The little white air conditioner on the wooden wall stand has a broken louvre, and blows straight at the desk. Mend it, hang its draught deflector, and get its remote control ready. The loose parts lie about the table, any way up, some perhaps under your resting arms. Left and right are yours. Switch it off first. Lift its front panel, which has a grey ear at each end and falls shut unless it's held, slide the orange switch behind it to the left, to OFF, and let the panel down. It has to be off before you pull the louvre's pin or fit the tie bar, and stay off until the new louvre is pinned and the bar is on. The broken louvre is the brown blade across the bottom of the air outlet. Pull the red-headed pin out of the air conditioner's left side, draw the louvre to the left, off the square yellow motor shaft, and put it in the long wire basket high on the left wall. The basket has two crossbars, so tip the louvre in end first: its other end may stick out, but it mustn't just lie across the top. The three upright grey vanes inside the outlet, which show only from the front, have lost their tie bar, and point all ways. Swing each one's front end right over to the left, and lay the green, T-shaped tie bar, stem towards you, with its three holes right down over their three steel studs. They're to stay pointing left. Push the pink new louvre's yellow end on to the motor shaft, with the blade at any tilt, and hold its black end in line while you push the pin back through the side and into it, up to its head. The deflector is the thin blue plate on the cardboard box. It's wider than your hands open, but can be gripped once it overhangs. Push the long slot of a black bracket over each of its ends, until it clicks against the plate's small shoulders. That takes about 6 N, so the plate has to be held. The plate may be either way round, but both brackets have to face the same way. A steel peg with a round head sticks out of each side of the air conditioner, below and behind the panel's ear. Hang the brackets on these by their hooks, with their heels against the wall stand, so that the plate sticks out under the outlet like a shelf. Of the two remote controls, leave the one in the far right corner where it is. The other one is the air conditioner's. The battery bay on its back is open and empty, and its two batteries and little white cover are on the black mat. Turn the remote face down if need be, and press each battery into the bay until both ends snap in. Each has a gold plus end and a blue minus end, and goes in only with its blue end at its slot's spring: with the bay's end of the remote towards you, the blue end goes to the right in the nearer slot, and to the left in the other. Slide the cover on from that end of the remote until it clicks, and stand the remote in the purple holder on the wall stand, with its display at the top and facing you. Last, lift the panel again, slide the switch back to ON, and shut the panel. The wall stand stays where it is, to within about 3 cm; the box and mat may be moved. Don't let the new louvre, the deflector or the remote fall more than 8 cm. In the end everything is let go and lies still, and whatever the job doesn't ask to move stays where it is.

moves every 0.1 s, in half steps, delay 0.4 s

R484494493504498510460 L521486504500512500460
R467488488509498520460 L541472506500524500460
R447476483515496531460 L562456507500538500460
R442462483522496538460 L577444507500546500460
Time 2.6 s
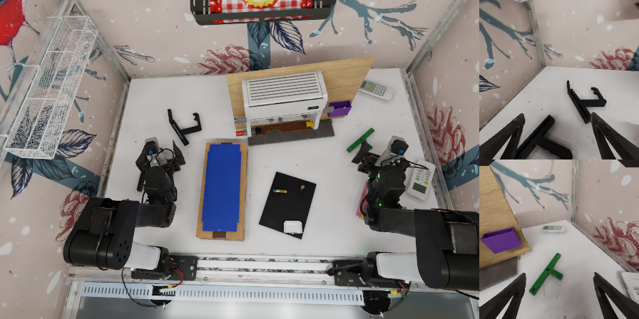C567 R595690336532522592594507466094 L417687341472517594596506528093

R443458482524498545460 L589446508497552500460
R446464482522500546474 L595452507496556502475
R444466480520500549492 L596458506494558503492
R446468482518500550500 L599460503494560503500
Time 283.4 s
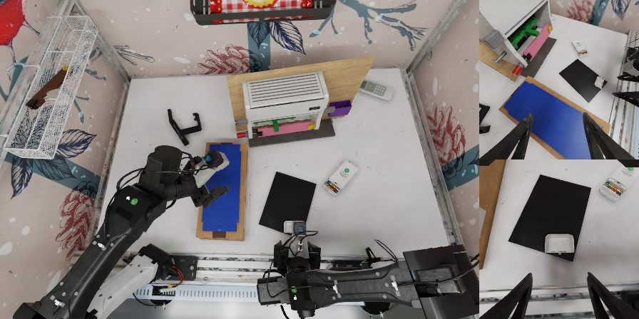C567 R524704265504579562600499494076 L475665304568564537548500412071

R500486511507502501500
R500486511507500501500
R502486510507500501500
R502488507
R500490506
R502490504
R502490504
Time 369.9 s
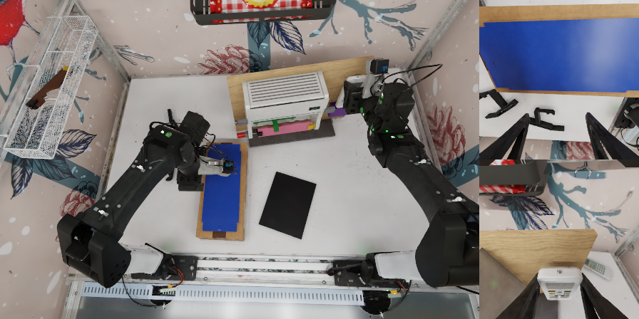C567 R569654370489527596599502511054 L454684312502600506497506400079

R500486508 L489514473485500505500
R499486507 L488512472485500505500
R499484507 L488512469485500505500
R499484507 L488514469483500506500
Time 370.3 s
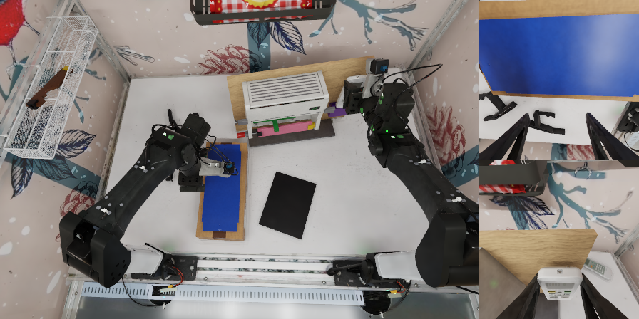C567 R569655370489527596599501511054 L454686312502600507497507400079

R499484507 L488514469483500506500
R499484507 L486514468483500506500
R499484507 L486514468483500506500
R499484507 L486514468483500506500
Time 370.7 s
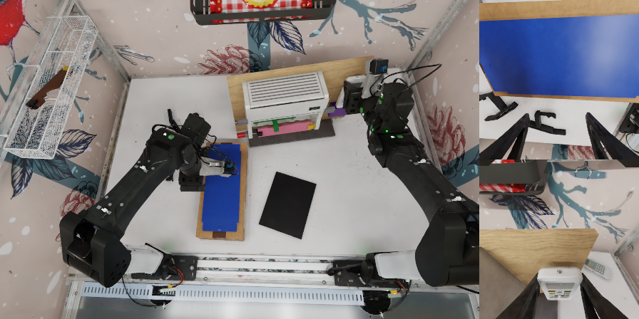C567 R569655370489527596599501511054 L455686313502600508497508400079

R499484507 L488514466483500506500
R500484506 L486514465483500506500
R499484504 L486514465483500506500
R499484504 L488514466483500506500
R499484504 L486512468483500506500
R499484504 L486512468483500506500
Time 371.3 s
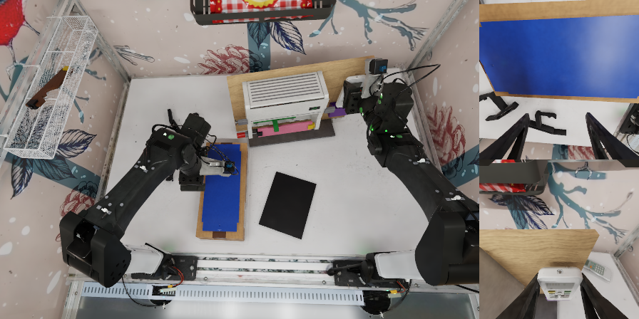C567 R569655370489526596599500511054 L455686313503600508497508400079

R500486503 L486512468483500506500
R500486503 L488512469483500506500
R500486503 L488512469483500506500
R500486503 L488510472485498505500
R500486503 L491510475487498505500
R500486503 L492508476489500503500
R500490503 L491508478489500503500
R500494500 L491508478489500503500
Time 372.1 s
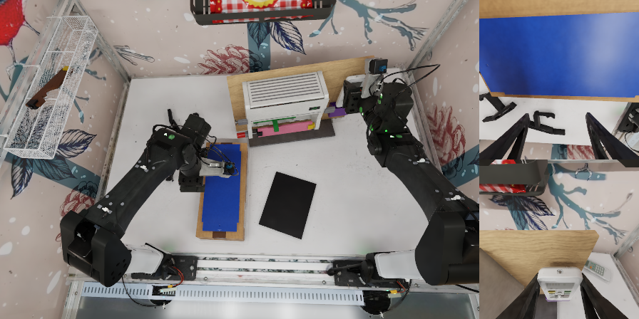C567 R569655371489526596599500511054 L454686312502600506497506400079

L492508479489500503500
L494508478489500503500
L494508478489498503500
L494508478489498503500
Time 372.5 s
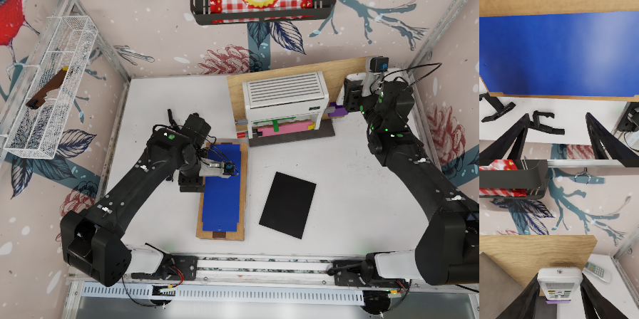C567 R569653371489525596599500511054 L454686312501600506497506400079

L494508478489500503500
L494508478489500503500
L494508478489500503500
R497506503 L492524473486498503500
R496510504 L491536469483496503500
R496512504 L494534472486496503500
R496518507 L498532482490496502500
R496522507 L501526490494496500500
R497522506 L501524493
R500520503 L503522497497498500500
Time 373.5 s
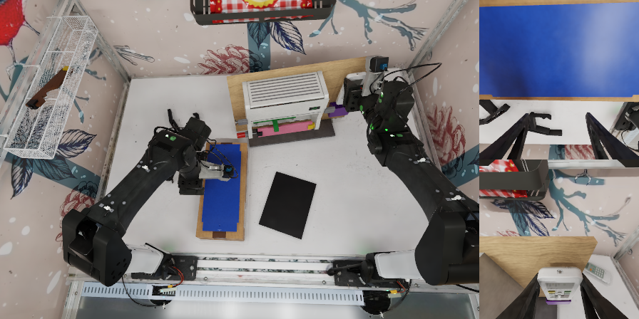C567 R569653371489524596599500511054 L453690309499600500497500400079

R501516501 L506520500500498500500
R500516500 L504516498
R500518500 L504516501500498500500
R500518500 L503516503501498499500
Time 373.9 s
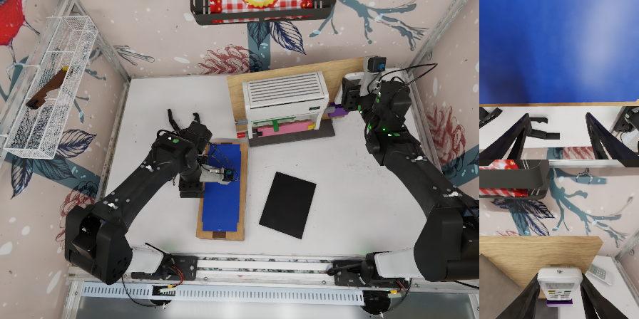C567 R568654372489524597599500511054 L453693308499600500497500400079

R501518499 L501514499
R501518499 L500510492496498502500
R503518500 L500504492
R501518499 L500504492
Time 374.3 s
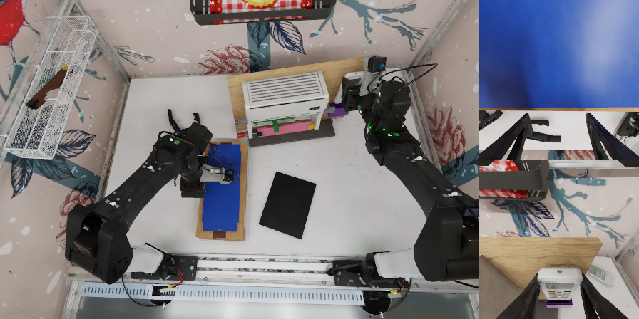C567 R568653372489523597599500511054 L453695310500600502497502400079

R501518499 L500504492
R501518499 L500502492
R501518499 L500502492
R501518499 L500502492
R501518499 L500502494
R500518500 L500502494
R501518499 L500502494
R501516499 L500502494
R501514499 L500502494
R501514499 L500502494
R501514499 L500502494
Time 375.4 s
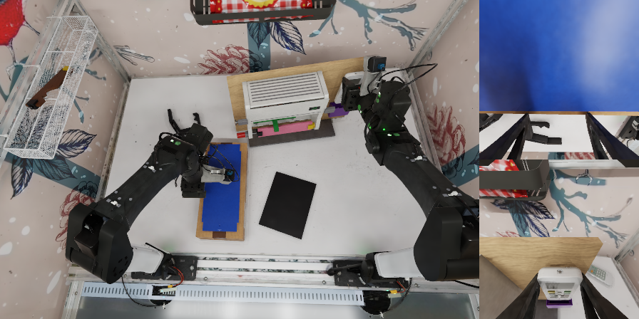C567 R568654372489523597599500511054 L453696310500600502497502400079

R501514499 L500502494
R501514499 L500502494
R501514499 L500502494
R501512499 L498502496
R501510499
R501508499
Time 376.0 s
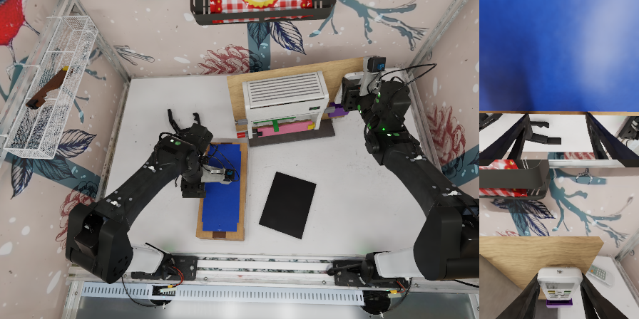C567 R568654373489524597599500511054 L453696310500600502498502400079

R501508499
R501508499
R501508499
R501508499
R501508496
R500506497
R501504499
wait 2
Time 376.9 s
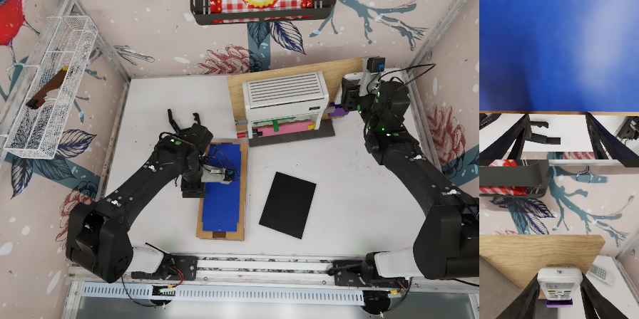C567 R568655373489524596599500511054 L453696309500600501498501400079

R499504499500498500490 L510498501501502499500
R499510499 L521496507
R501516499 L530496506
R503520500 L537496508
R503518500 L543496507506500494500
R500516500 L547496509507500493500
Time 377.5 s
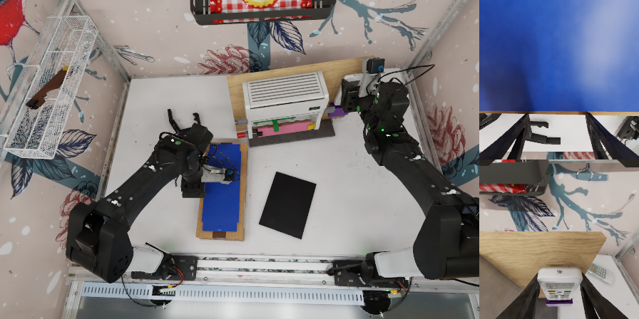C567 R568656372489524596599500511054 L453696309500600501498501400079

R500516500 L553498509505500491500
R500522500 L557496510505500491500
R500526500 L558496511507500490500
R500526500 L558496511505500489500
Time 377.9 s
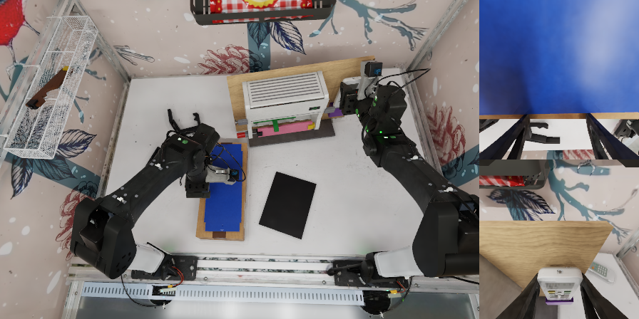C567 R568659372489525596599500511054 L457696309497600500498500400079

R500524500 L555498508504498490500
R500522500 L554498504501498490500
R500514500 L545498505503498491500
R500512500 L536498506503500489500
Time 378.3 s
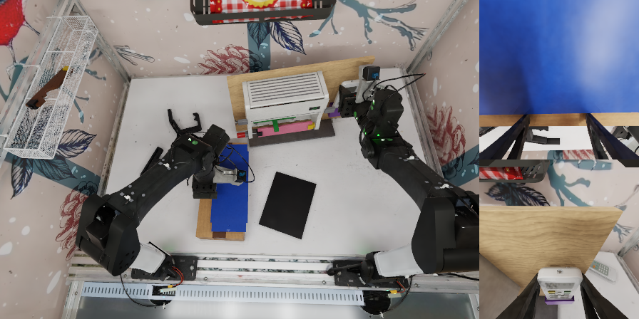C567 R568663372489525596599500511054 L462696308496600500497500400079

R500512500 L528498508504500490500
R500512500 L527498509504500490500
R500514500 L527498509504500490500
R500518500 L526498508503502489500
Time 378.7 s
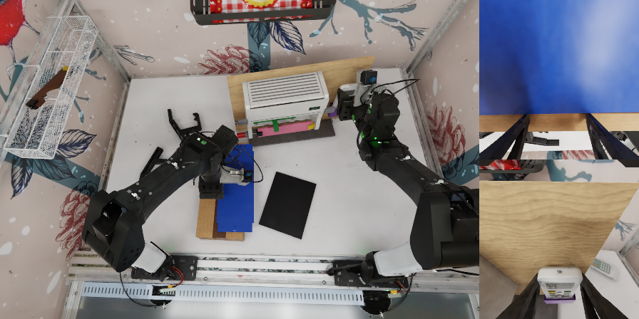C567 R568666372489525596599500511054 L465696308496600499498499400079

R500516500 L526498508505502489500
R500510500 L524502506503502489500
R497504500 L521506507503502489500
L523506505503502489500
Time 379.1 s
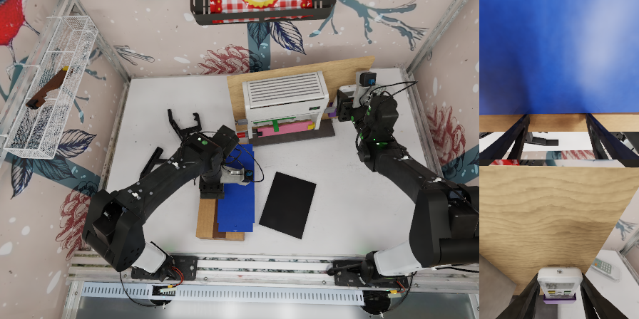C567 R568668372489525596599500511054 L465696308496600499499499400079

L521506504503502489500
L521506504501502490500
L521506504501502490500
L521506504501502490500
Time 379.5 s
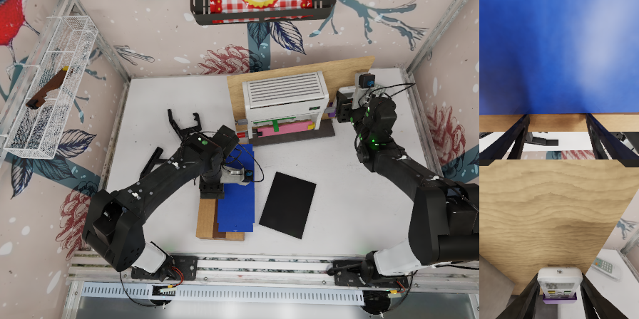C567 R568669373489524596599500511054 L465696308496600499499499400079

L521506504503502489500
L521506504501502490500
L521506504501502490500
L521504504501502490500
L521504504501502490500
L521504504501502490500
L521506504501502490500
L521506504501502490500
R499500499499500501516 L521504504501502490500
R499500499499500501516 L520504505501502490500
R499502499499500501515 L521504504501502490500
L521504504501502490500
R504502498 L520504505501502490500
R504504498 L520504505503502491500
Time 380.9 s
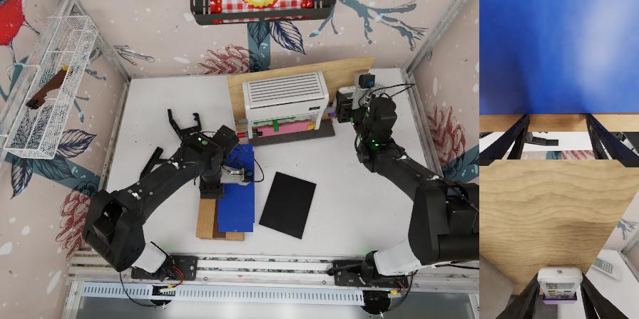C567 R568669372488524596599500512068 L465696308496600499499499400079

R504504498 L521504504503502491500
R504504498 L520504505501502490500
R504504498 L520504505501502490500
R504504498 L521504504501502490500
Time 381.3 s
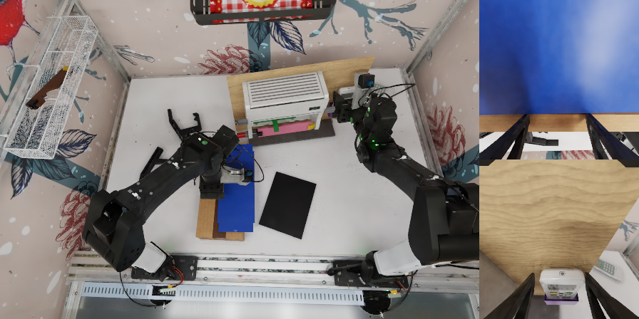C567 R567669373487524596599500513069 L465696308496600499499499400079

R506504500 L521504504503502491500
R506504500 L521504504501502490500
R504504498 L520504505501502490500
R504504498 L520504505503502491500
R504504498 L521504504501502490500
R504504498 L521504504501502490500
R504504498 L520504505501502490500
R504504498 L520504505501502490500
R504504498 L520506505501502490500
R505496472 L507500501501502490500
R508488445497500500500 L496496499500502492500
R511478419498498496500 L493482502501502490500
R510460411504498493500 L493466504503504491500
R506466409507492484500 L486448506504500493500
R498486410505486474500 L479428508506498494500
R496500435501488476500 L478430512508498497500
R489510439502482469500 L459434519511486497500
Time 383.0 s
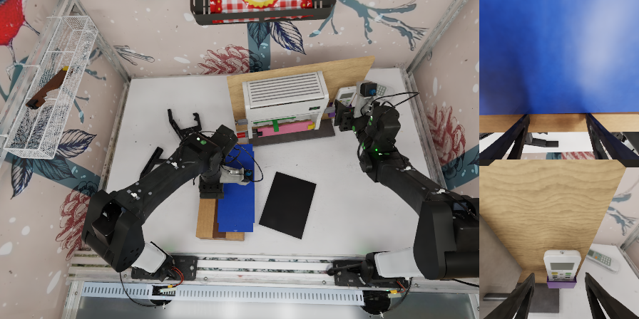C567 R569666360488524596599499513069 L465695308498600498499498400079

R484512435505478463500 L440444523511476500500
R476520427507472457500 L417458532510464501500
R471518429509468456500 L410468536513458501500
R478510454508474466500 L433472530513466501500
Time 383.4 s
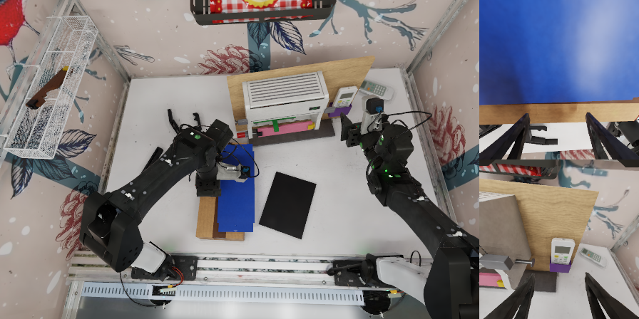C567 R569664350486522596598489517069 L464691308500600496501496400079

R473512458510474466500 L431478529511466503500
R471514458512472464500 L426484529510462504500
R474512464511476471500 L431486526510466504500
R467506465513470471500 L426484532510464504500
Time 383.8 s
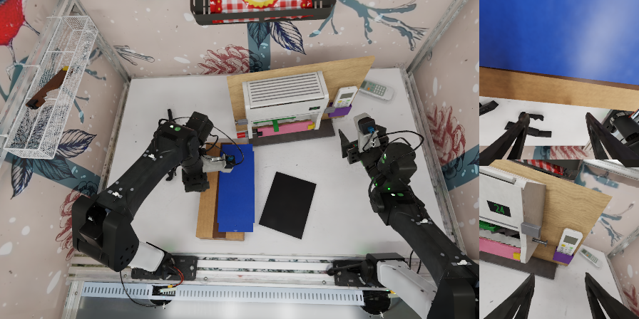C567 R566667339477522595591471528069 L452689313501600496520495402079

R459506464515466470500 L425482536513462504500
R464508468513470474500 L433480536513468504500
R462508467516468474500 L427482541511464505500
R461508466518466473500 L423484543511462505500
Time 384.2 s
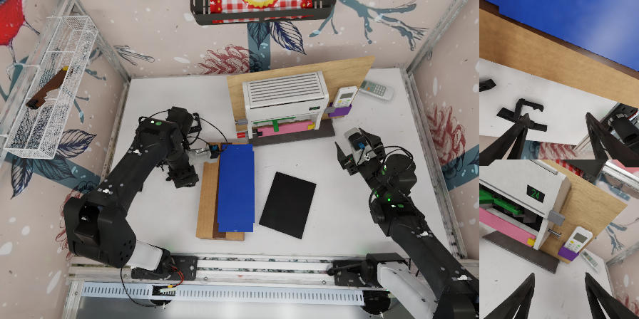C567 R563670334470523593583458537069 L443689316502600496536495407079

R465504470516470477500 L430484541511466505500
R461502468518468475500 L425484539511464505500
R458502469521466475500 L422482542510462507500
R463504473518470478500 L429480540512466508500
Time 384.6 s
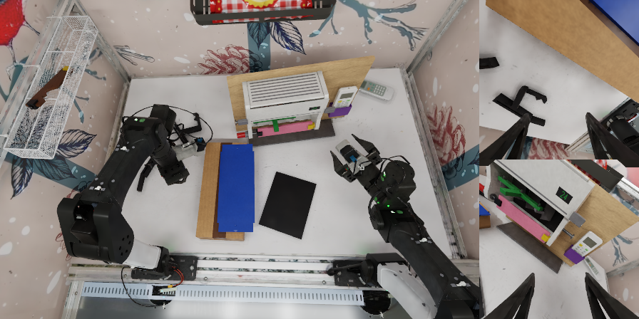C567 R558674329460523589571447546069 L433689319503600496552495415079

R458508469518466478500 L422482542512462508500
R455508469519462477500 L417482537509460508500
R460508473516466480500 L425480536509466508500
R455510469518464478500 L417482532507462510500
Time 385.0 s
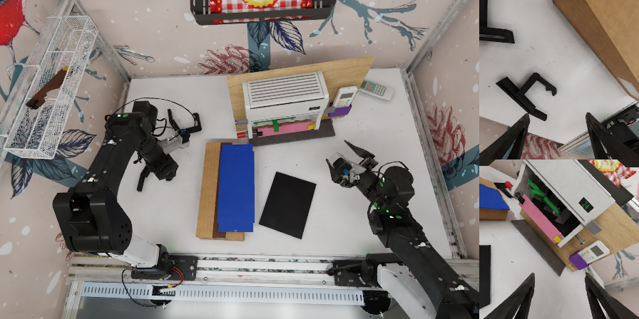C567 R554676325451522585559437550069 L422690323503600497567495426079

R451512464521460478500 L416484528506460508500
R445514459522454477500 L412490532506458508500
R442514459523452478500 L413500533507460510500
R442504462529450478500 L441518521504472510500
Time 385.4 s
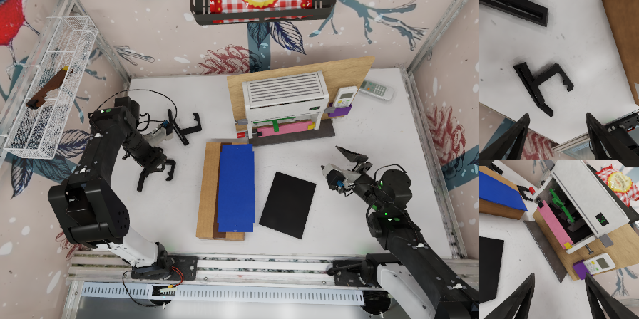C567 R549677321440521578543427553069 L412691328504600498580496441079

R443498465533448479500 L459530514504482510500
R443496465533448482500 L472530509506488508500
R443496465535448484500 L475530503504492510500
R441492466536448485500 L475522506506492508500
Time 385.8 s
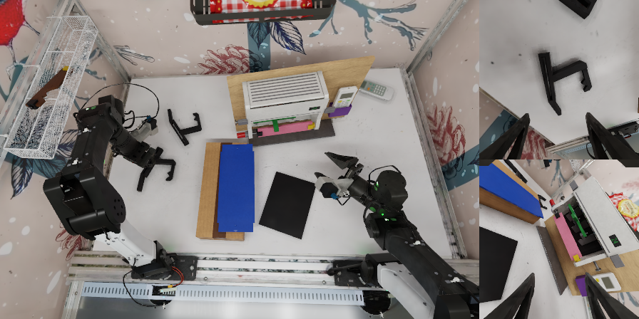C567 R542679317429521568526419552069 L403694331504600497589495455079

R443490470538448489500 L475516509507494510500
R440488476539448491500 L475506509507494510500
R440488482541448492500 L476498508507496510500
R439490483541448495500 L478494506504496510500
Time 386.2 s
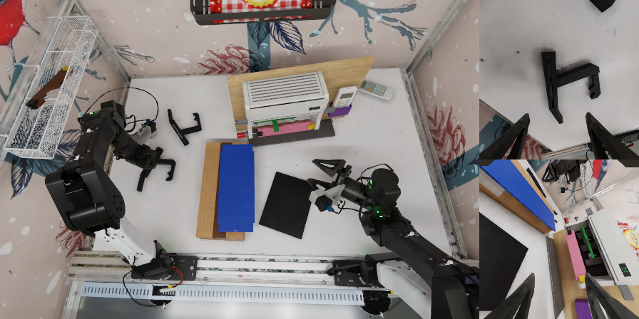C567 R535682312417520552507411546069 L402700330504600496590494457079

R437494485542450496500 L477492503504496510500
R432504488541450498500 L477492503503496508500
R429508490540450499500 L479492502503496508500
R426514496538454500500 L479490502503496508500
